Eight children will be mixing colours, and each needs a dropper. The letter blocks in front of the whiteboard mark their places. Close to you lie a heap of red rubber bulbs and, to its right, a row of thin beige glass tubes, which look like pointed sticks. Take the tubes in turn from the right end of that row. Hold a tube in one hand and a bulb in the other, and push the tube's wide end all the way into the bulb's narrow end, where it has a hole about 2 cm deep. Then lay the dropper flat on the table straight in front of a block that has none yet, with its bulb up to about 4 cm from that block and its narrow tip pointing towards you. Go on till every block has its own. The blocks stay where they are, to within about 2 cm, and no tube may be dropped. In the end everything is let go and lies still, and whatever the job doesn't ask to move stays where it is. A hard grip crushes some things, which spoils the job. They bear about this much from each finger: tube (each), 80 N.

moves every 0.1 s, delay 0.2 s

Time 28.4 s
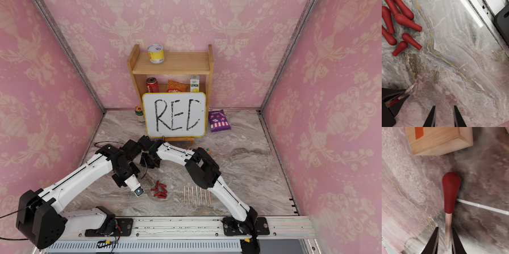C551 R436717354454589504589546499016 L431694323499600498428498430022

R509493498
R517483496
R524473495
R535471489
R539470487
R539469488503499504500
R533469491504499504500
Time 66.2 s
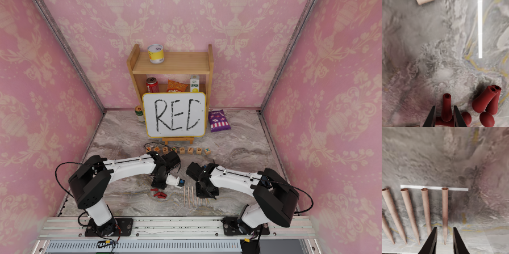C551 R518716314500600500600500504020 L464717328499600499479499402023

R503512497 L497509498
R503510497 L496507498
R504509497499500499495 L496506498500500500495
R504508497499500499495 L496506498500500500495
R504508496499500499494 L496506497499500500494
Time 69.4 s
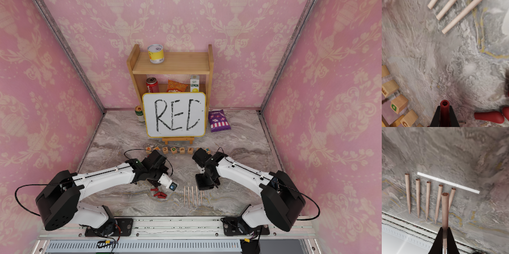C551 R513705319477597489594525523005 L471707337540588526445546430011

R472483514498488519500 L534474527521519478500
R471482515498488520500 L534478524520520479500
R472482515498489519500 L533479522519519480500
R477483512499491517500 L528478518516515483500
R479484511500493513500 L526477515515513484500
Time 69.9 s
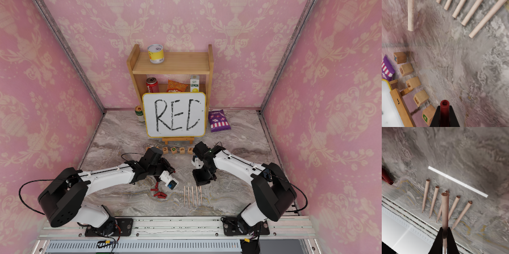C551 R507704324465592480586540531005 L479706344562572530444568453011

R480485511501495510500 L523478512513511485500
R480485512501497508500 L520481511512509487500
R482486512500498507500 L517483510510508488500
R485487509500499507500 L515482509509506490500
R486487507500499507500 L514483509508505491500
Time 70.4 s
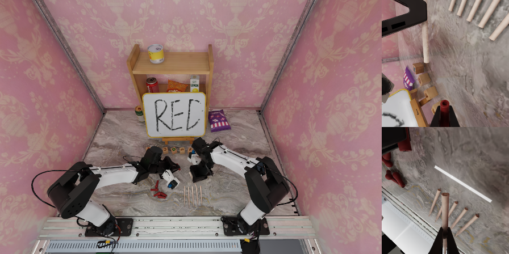C551 R503703327461589478582544535005 L486704347574561529447579468011

R487487506500499507500 L514485508507504492500
R487487507500499506500 L514487507506504492500
R487487507500499506500 L512488506505503493500
R489487505500499506500 L510486505504503494500
R490488503500499506500 L509485504503502495500
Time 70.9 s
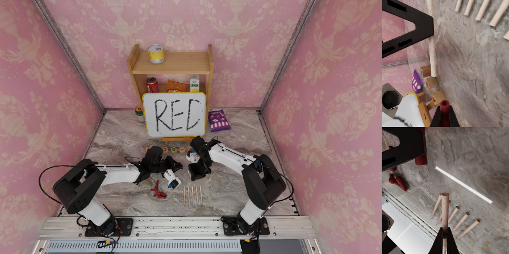C551 R501703329460589478582545535005 L488704348577556529450582474011

R491488502500499506500 L508486503503502495500
R491488502500499506500 L507486504503502495500
R492489502500499505500 L507486504503501495500
R494492501500499504500 L506488504502501496500
R498496500 L505490503502501497500
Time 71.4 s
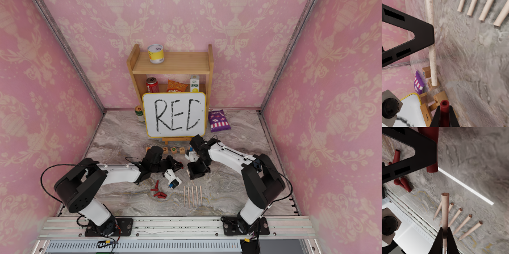C551 R499701330457588478580548536005 L489703348579554529451584476011

L504492504
L503493503
L502496502
hold
hold
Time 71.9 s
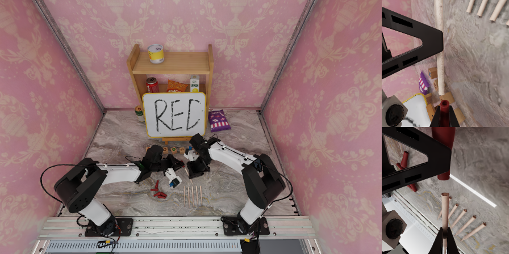C551 R498700330456587478579550536005 L491700349581552529453586478011

hold
R499500502500501499490 L499500500499499500490
R497501505
R496501506
R496502505
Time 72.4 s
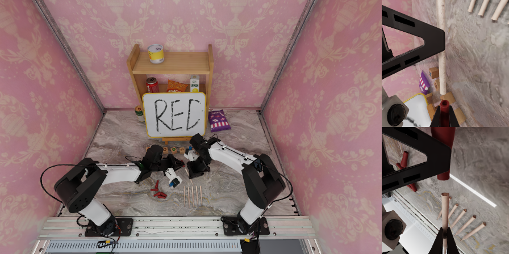C551 R498700330455587478579550536005 L491700349581552529453586478010

R498503503
R499503502
R499503502
R499503502
R499503502
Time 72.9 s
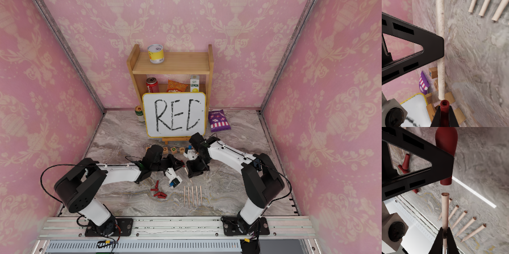C551 R498700331455587478579550536005 L491700349581552529453585477010

R500502501
hold
hold
hold
R500500502
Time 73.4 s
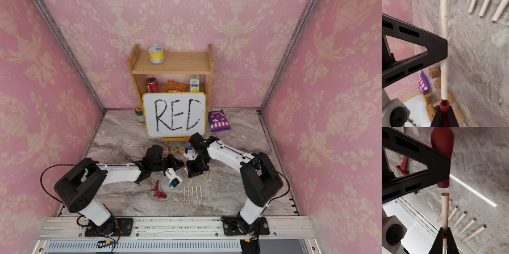C551 R498700331456587477579550535005 L491701349581552529453585477009

R499499502501499500496
R498499502
R498500502
R499501502
R500501502
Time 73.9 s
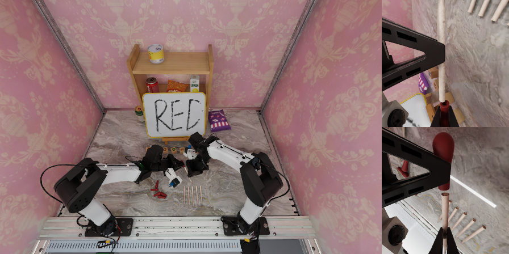C551 R497700332456587478579549535005 L491700349581552529453585477009

R499501502
R499501501
R499501501
R499501502
R499500502
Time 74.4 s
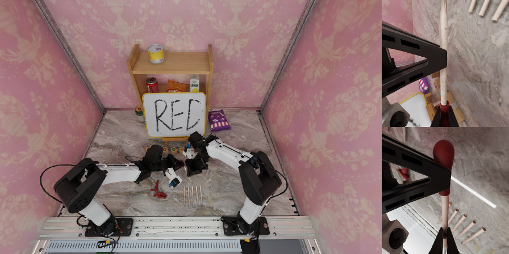C551 R497700333456587478579549535005 L491700349580552529453585477009

R498500503
R497500504
R497500505500500500496
R497500504
R498500503
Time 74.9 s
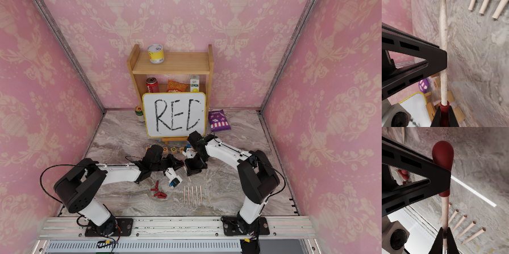C551 R496700334457587477580549535005 L490700349580552530453585477009

R498500502 L501500498
R498500502
R498500503
R498500503
R498500503
R498500502
R499500502
R499500502
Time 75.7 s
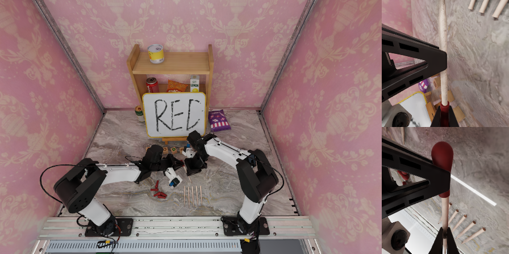C551 R496700334457587476580549534005 L490700350580552530453585477009

R499500502
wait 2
R499500501503496502496
R499501501505492503496
R499501501505492503496
R501501499503494502496
R501501497501495502496
R500500496500496501496
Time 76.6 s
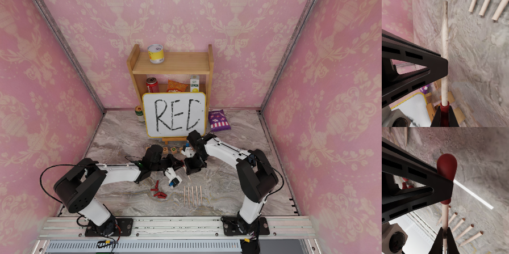C551 R496700335457588479578548540005 L490700349581552528454585477009

R500500496499499501496 L499501502
R499500497497502500496
R500500497497502500496
R499500497497502500496
R499500497497502500496
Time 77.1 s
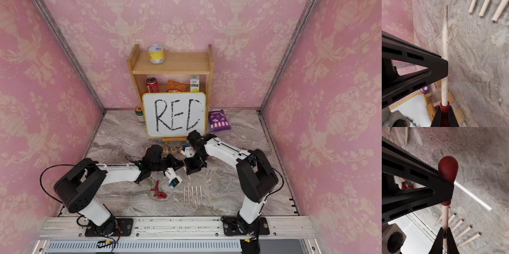C551 R496701335457588479578548541005 L490700349581552528454585477009

R500499496497502500496
R500499496497502500496
R500499496497501500496
R500499496497501500496
R501499496
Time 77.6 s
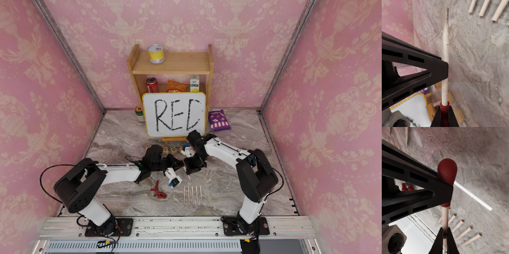C551 R495701336456588479578548540005 L490700349581552528454585477009

R501500496
R500500497
R500500497
R500500497
R500500498
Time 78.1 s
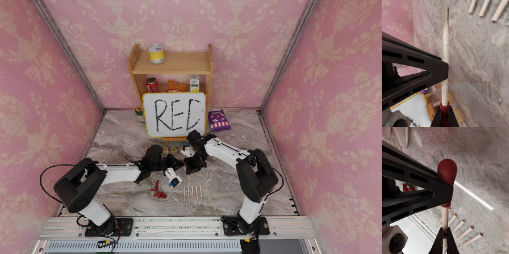C551 R495700336456587479578549539005 L490700349581552528454585477009

R501500498
R501500498
R501500498
R501500498
R501500498
R501500498
R501500498
R500500502
R499500505500501500496
R497500507
R496500509
R495500511501502500496 L501500498
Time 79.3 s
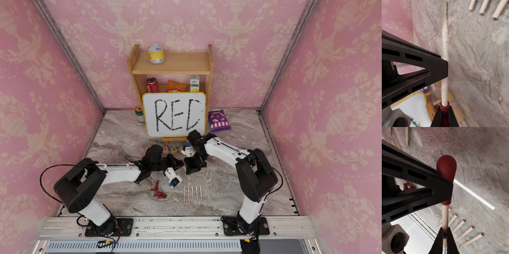C551 R495701336456587478578550538005 L490700350580552530453585477009

R494501513502502500496 L502500498
R495501512503502500496 L502499497
R495500512504502501496 L502499497
R496500511504502501496 L502499497
R496500511504502501496 L502499497
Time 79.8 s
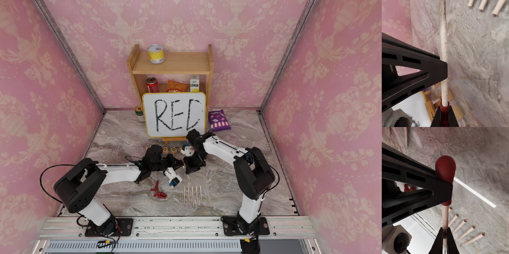C551 R495701336456587476579550536005 L490701350579553531453585476009

R496500511504502501496 L502499497
R497500511504502501496 L502499497
R496500511504501501496 L502499498
R497501510504501500496 L502499498
R498501507503500500496 L501499499
R499500506503500500496 L501499499
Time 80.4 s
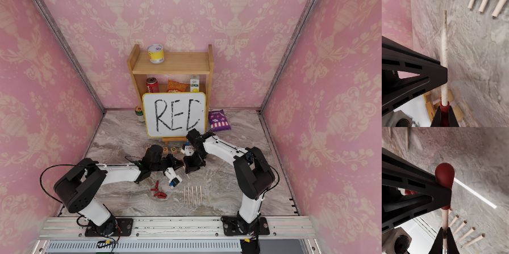C551 R494701337455586477579550535005 L490701350580552530453585476009

R499500505 L501499499
R499500504
R500500503
hold
hold
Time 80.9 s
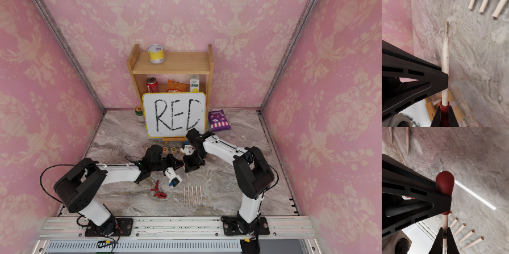C551 R494701338455587478579550536005 L490700350580552530453585477009

hold
L501500499500501500514
L501500499500501500514
L500500499500501500512
R503501495 L498502503
R505502492496500498496 L497503505501497503500
R505502492496500498496 L497503505501497502500
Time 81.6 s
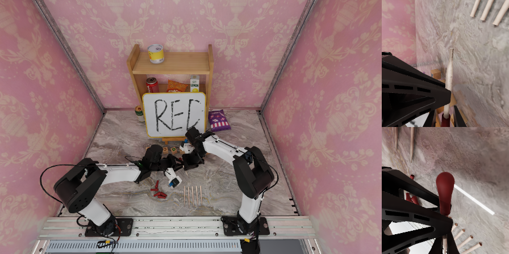C551 R492700341454587482578550538005 L491699348582550527455586478022

R504502492497500498496 L489499502501497502500
R504501493497500499496 L482495499500497502500
R503501495 L472490493496493502500
R502501496 L464484490493489502500
R501501497 L463486489488485501500
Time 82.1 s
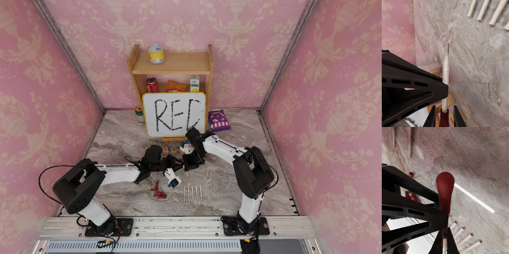C551 R493700340455587481579549537005 L488699347581551528454586477022

R501501498 L463493489482481502500
R496502500500502498496 L464503489478478503500
R490502502501504497496 L463508488475476503500
R478504508502510492496 L462510488475475503500
R466507515504514488496 L461510488475474503500
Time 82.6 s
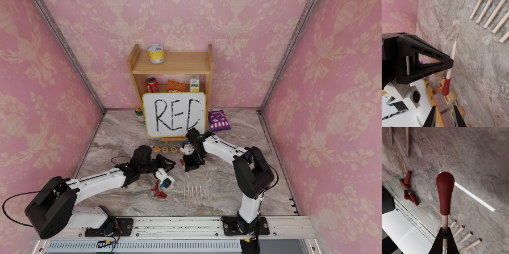C551 R493701339456587480580549536005 L478692343576555534460582459022

R455507521506518486496 L461511487475474503500
R454507524508522484496 L461511486475474503500
R470504521507519488496 L470512490481480503500
R472506521507520488496 L470512489481480503500
R472509522506521486496 L468511488480479503500
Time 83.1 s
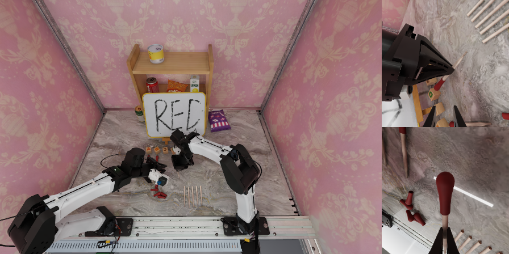C551 R479704343468594489591534525005 L467691339567564538473568432022

R476508519506517489496 L473508491484482502500
R474514515506517487496 L472505490484481501500
R478519514506519485496 L471505489483480501500
R474524518506516488496 L466503488481477502500
R477529515505512491496 L465501487480476502500
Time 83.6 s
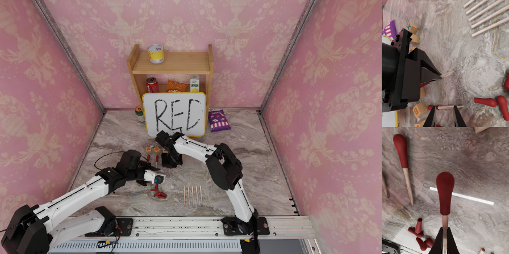C551 R469709348480598497598520508005 L459694335559572537486554417022

R489525510503508494496 L465501486479475502500
R492517510503505496496 L465500486479475501500
R493507508504503498496 L465500485479475501500
R493502508505503500496 L466499484479476501500
R495503506504502499496 L468499483479477501500
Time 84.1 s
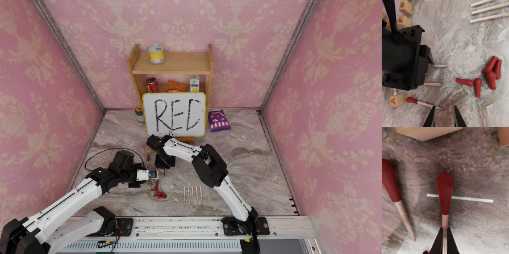C551 R464718351487599499599513501005 L448695331548581533509533406022

R495502506504502499496 L471498482480479501500
R496503505504502499496 L477499483484483500500
R496503505504502499496 L482498484486486499500
R496502505503501499496 L485498486488488499500
R496502504 L486496489490489499500
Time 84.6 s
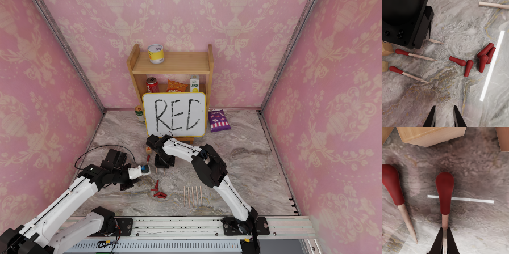C551 R463718352487599501599513500005 L438695327539588526531514406022

R497501503 L488495490491490499500
L489496491491491499500
L490496491492491499500
L491497491492492499500
L493497491493493499500
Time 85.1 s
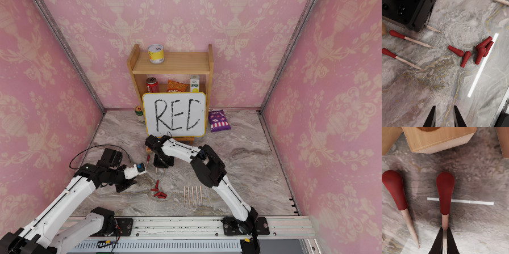C551 R462718353488599503599512500005 L433695325536591522541506409022

L495496493495495499500
L497496495496496499500
L498496496497497499500
L498496497498497499500
L498496497498497499500
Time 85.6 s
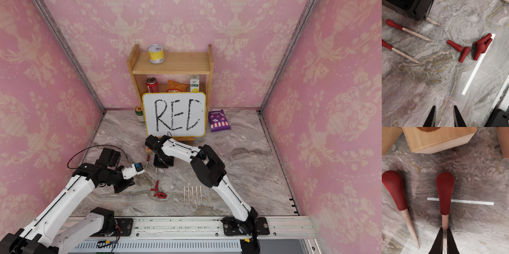C551 R462718353488599503599512500005 L432695323535592519544502410022

L499496498499498499500
L500497498
L500498499
hold
hold
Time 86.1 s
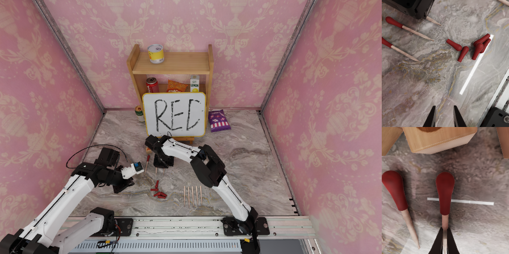C551 R462719353488599503599512500005 L431694323536592518546500411022

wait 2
R500500500500500501514
R500500500500500500511
R501500499500500500509
R503501498
R503501498
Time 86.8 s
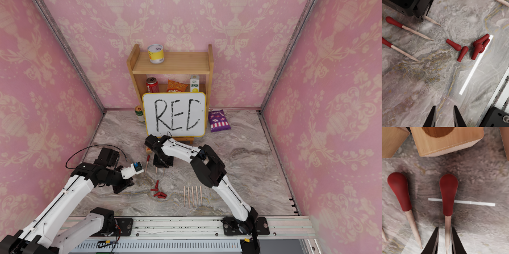C551 R461718353487599504599513500016 L431694323536592519546500411022

R503501498
R504496498 L503502501499497501500
R505490498 L505503502498494501500
R511477494 L511507504495487503500
R517465490 L515511506493482506500
R527464482 L515512508493479507500
R533466476501500500500 L511511511494477507500
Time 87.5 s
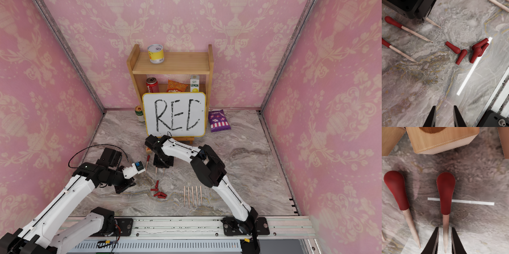C551 R463718352489599502599511499016 L435695322534592517551497414022

R537472473 L508510512495476507500
R522479484503500502500 L505506511498481505500
R519484485503499502500 L506506510498483505500
R520486484503499502500 L506507509497483505500
R529487476502499501500 L510509508496482506500
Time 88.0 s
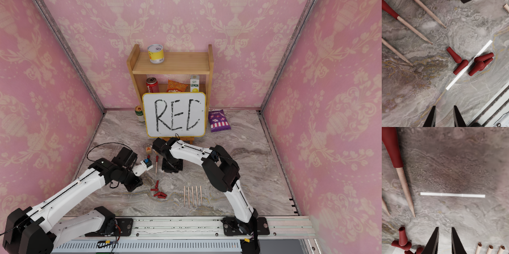C551 R477712343494600500600506499016 L440698324525596514569493428022

R520484482503499502500 L507508507497485506500
R518484483503499503506 L506508507498485506500
R520486482503498502506 L506508507498484506500
R529490475 L509510507497483506500
R521488481502499501500 L506509506497486506500
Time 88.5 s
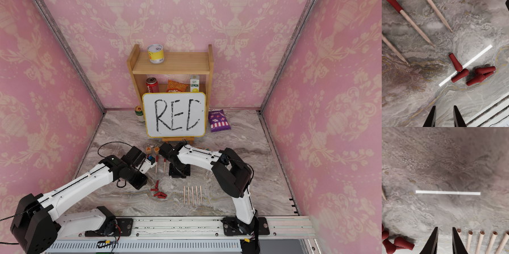C551 R488712334497600498600503500021 L444700325518598512580492441022

R520489482503499502500 L506509506497486506500
R522491481503499501500 L506510506497485506500
R531494474501498499500 L508512505496484507500
R522492481 L505511503497487507500
R521497482 L505511504497486507500
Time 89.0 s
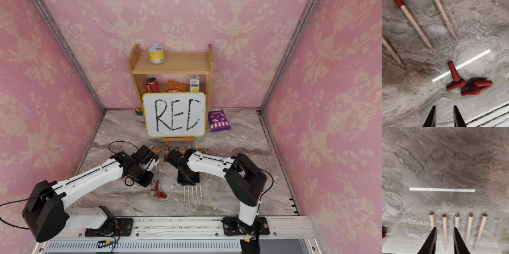C551 R500711324501600498600499502021 L449703327513599507589491455022

R522504481502499501500 L504511504497486507500
R525508479501499500500 L504513503497486507500
R518505484 L502513501497487507500
R511503490503500503500 L503514501496486508500
R508502492503501503500 L504514502496485508500
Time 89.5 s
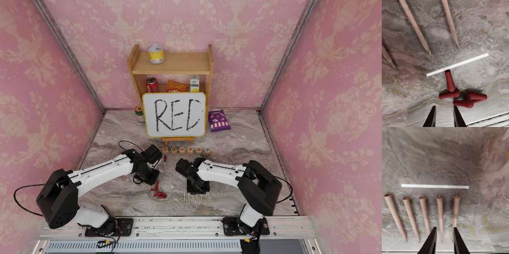C551 R511714316504600496600496503021 L452706328508600503595493470022

R506502494503501503500 L503515502496485508500
R503500496503501503500 L500513500497488507500
R500498499503500503500 L498512499498492507500
R498495500503500504500 L499512499499496506500
R498495501502500503500 L499513499500498505500
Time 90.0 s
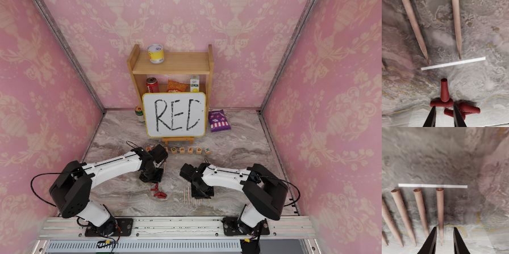C551 R514717313504600497600496503021 L455710329505600499599495486022

R499495500502500503500 L499514500500499505500
R499495500502500503500 L499514500500499505500
R499495500502500503500 L497513498500500505500
R499496500 L496510497500500505500
R499498500 L495508497500500505500
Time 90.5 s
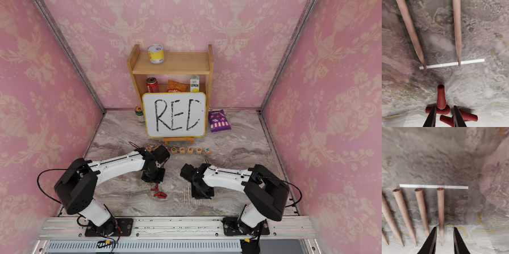C551 R514716313502600498600498503021 L457712330505600499599495489022

L494508496499500506500
L494508495499501506500
L494508495499501506500
L494506496500501505500
L493504498500500504500
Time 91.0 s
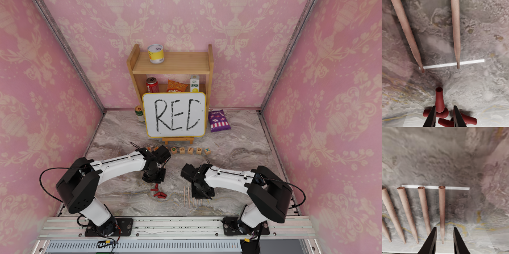C551 R514716313501600499600499503021 L457713330504600499599496488022

L494503498500500503500
L495503497
L496503496
L497502497
L499501498
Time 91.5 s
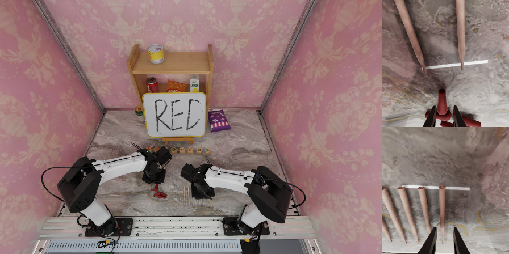C551 R514716313501600499600499503021 L456714330501600500599499488022

hold
hold
R499504499 L500506500
R499508499 L499513499
R499510499 L500514500
R499510500 L502512502
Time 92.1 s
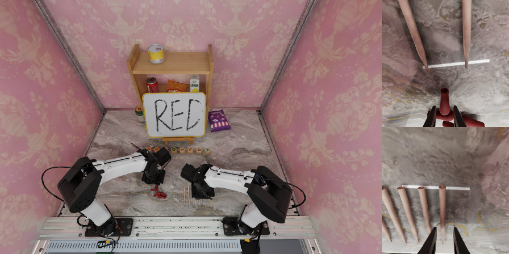C551 R514717312501600499600499503021 L455717328499600498599501488022

R499510500 L505507505
R499510500 L505506505502500497500
R500509500 L504505505
R500507500 L504505504
R501505500499500498495 L504505504501500498495
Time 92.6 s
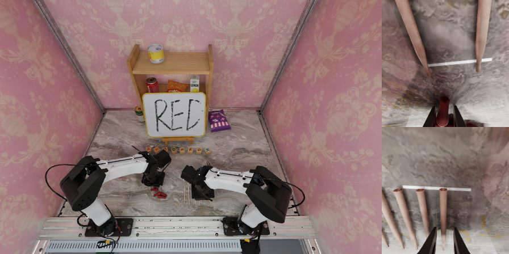C551 R513719313499600500600501503021 L454718328498600497599502488022

R501505500499500498495 L504505504501500498495
R502505499498500498494 L504505504501500498494
R501504499499500498494 L503505504501500499494
R501504499499500498494 L502505504501500499494
R501504499499500498495 L501505504501500500495
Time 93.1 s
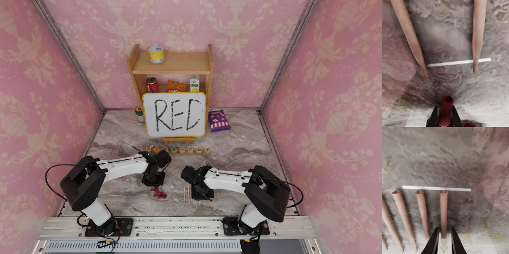C551 R513719313500600500600500503013 L455719328499600497599500488015

R501504499499500498495 L501505504501500500495
R502504499498500498495 L501505503501501500495
R502504499498500498495 L501505503501501500507
R502504499 L501505503
R502504499 L500505504
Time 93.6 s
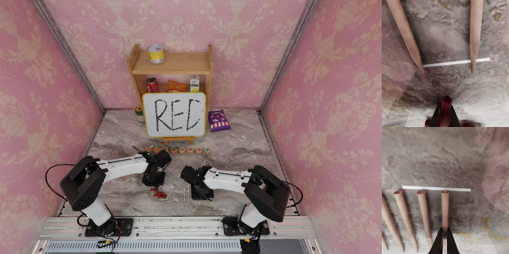C551 R513719313500600500600500503005 L455719328500600497599500488013

R502504499 L500505504
R502502499499500499507 L501503503
R502501499 L501502503
R502500499 L501494503
R502499499 L500486503
R502497499 L501481504503506498500
R502495499 L502475505504511495500
R502491499 L504472506506517492500
R502487499 L505470506507521490500
R501483500 L506472505507523489500
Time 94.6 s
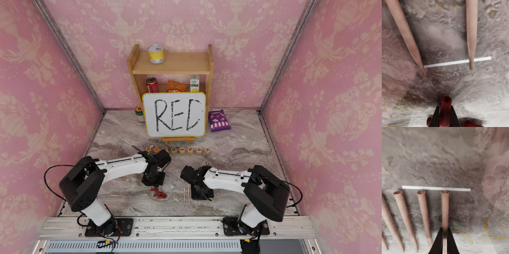C551 R513719313501600500600499503005 L455716328501600499598498481013

R498479502499499502500 L505476504506524490500
R497478503500498504500 L506478504506525490500
R497479502499497506500 L508479505507525489500
R497480501498495508500 L510479505508526489500
R496481502498495509500 L512479506509526488500
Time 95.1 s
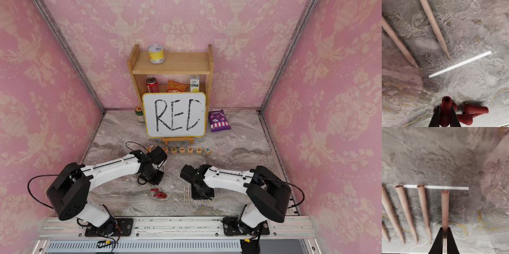C551 R514715312501600499600499505005 L456710330511599504588492454013

R494480503498494510500 L515480508510526488500
R493481502498494510500 L515480509511526488500
R493481503497493510500 L517481510512526488500
R492480503497493510500 L517481511513526488500
R491480505498493510500 L518482512514526488500
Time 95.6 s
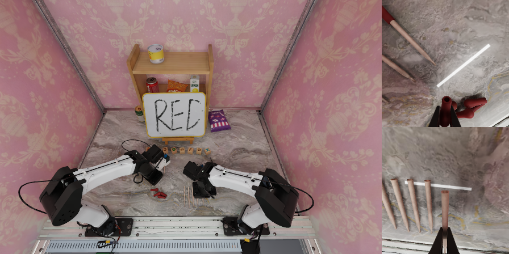C551 R514712313495600497599505509005 L459707331521598508573490432013

R490480504498493511500 L518482512514526488500
R490480505498493511500 L519482512515526488500
R490480506498493511500 L520482513516526488500
R489480506498493511500 L521481513517526488500
R488481506498493512500 L521481514518525488500
